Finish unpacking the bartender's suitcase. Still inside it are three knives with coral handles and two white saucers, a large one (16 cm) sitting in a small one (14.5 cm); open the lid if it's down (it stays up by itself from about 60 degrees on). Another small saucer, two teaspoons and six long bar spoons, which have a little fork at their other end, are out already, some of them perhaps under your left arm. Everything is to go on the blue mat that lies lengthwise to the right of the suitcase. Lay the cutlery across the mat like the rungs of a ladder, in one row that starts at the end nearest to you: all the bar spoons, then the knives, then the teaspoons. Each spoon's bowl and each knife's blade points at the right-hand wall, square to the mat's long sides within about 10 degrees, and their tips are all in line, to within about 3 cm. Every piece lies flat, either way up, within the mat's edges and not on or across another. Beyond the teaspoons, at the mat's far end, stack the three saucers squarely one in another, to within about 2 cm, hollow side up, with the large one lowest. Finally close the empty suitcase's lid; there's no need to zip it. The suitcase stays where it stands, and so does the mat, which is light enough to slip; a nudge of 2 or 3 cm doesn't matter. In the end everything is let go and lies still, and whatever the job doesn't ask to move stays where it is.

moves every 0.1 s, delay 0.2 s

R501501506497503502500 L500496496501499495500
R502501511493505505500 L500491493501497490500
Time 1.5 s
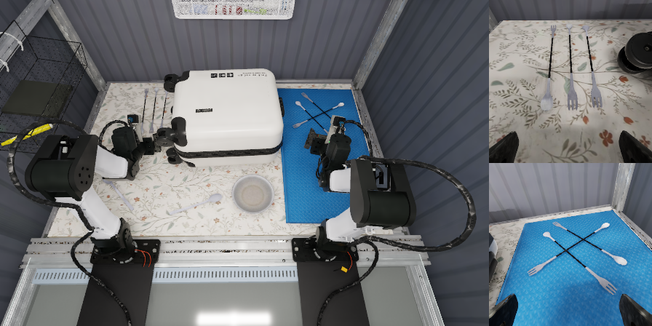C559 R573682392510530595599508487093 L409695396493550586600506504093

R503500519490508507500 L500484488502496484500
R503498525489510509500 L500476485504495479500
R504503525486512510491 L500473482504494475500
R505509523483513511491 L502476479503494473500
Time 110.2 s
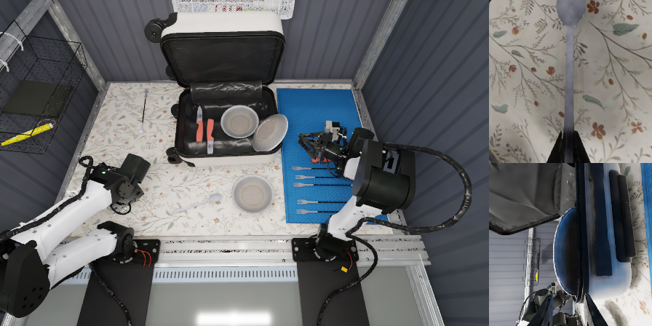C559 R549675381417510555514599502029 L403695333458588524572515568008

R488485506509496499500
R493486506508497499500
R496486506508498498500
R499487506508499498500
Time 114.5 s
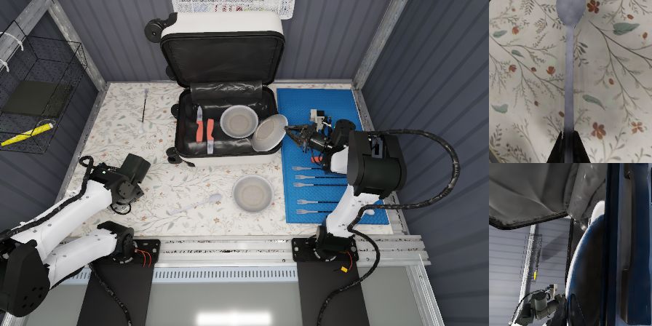C559 R536672388415506552514598512004 L403695332459588524572515568008

R501498499
R501496499
R502492499
R503489500
R504484500
R505479501
R506471501
R508466502
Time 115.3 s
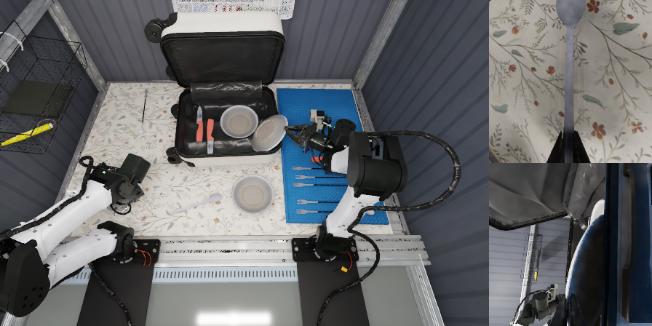C559 R536671388414507551514599510004 L403695332459588524572515568008

R510463502
R510462501
R510461500
R509460499
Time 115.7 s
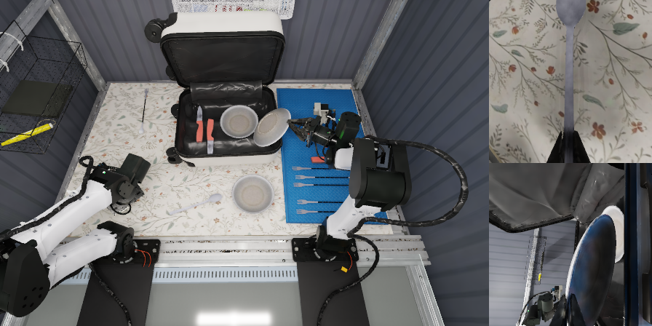C559 R538663390415506552514598511004 L403695332459588524572515568008

R509460498
R509461497
R507472496
R504481495
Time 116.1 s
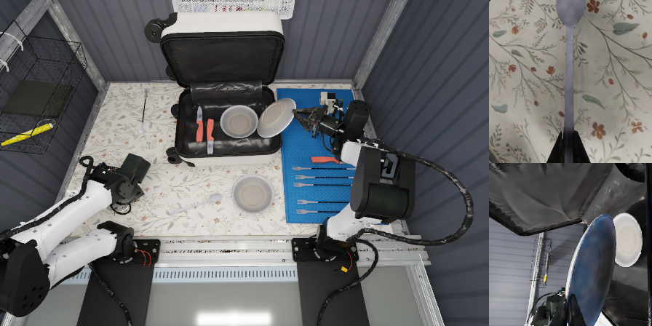C559 R541653391415506553514598511004 L403695333459588524572515568008

R502489494
R501490495
R501488495502498499497
R502487495503498499497
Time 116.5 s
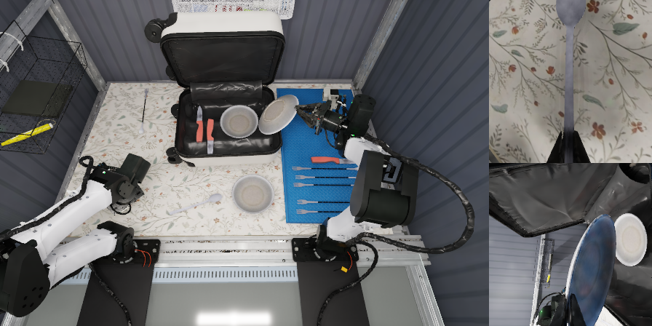C559 R542650391415507552514599509004 L403695333459588524572515568008

R502487496504498499497
R501490497503499499497
R500496499
hold
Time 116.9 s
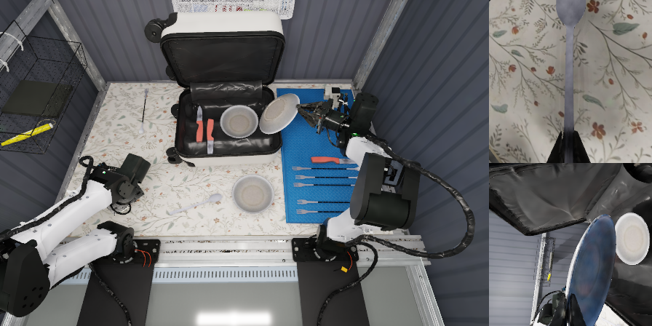C559 R542647390415507551514598511004 L403695333459588524572515568008

hold
hold
hold
hold
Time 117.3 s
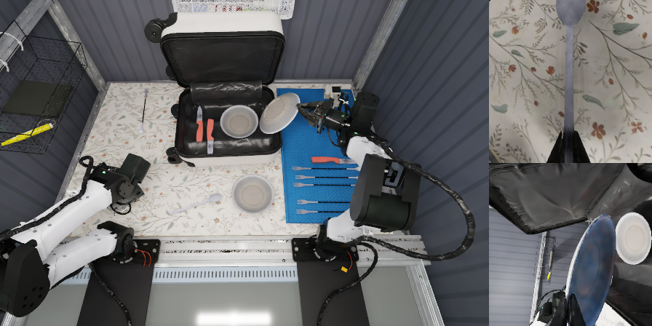C559 R542647390414507551514598511004 L403695333459588524572515568008

R501499503501500499497
R502497505502500498497
R504495508503500495497
R506496510503501493497
R508496512502501491497
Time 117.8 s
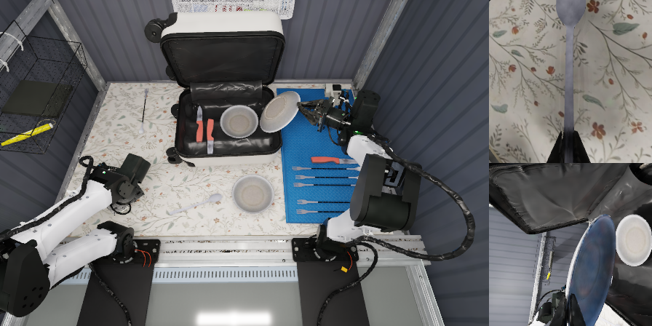C559 R542645391414507551516598514004 L403695333459588524572515568008

R510499512502501490497
R510501512501501488497
R511505511500501487497
R510508509499501486497
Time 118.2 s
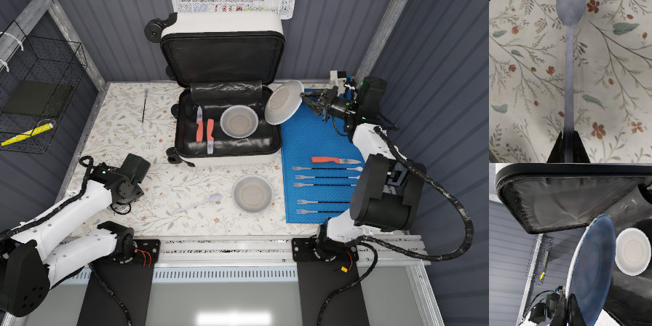C559 R544638394415510551524594523004 L403695333459588524572515568008

R510510507498501486497
R509512506498500484497
R509513506497499483497
R510517507497498480497
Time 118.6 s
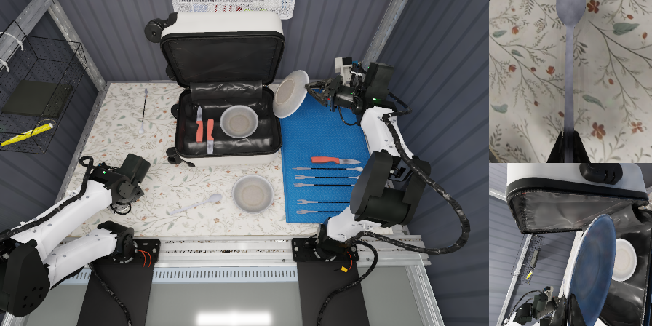C559 R547633397417518552537588529004 L403695333459588524572515568008

R511521506497498478497
R511529506496496476497
R511534506495495475497
R510538506495494475497
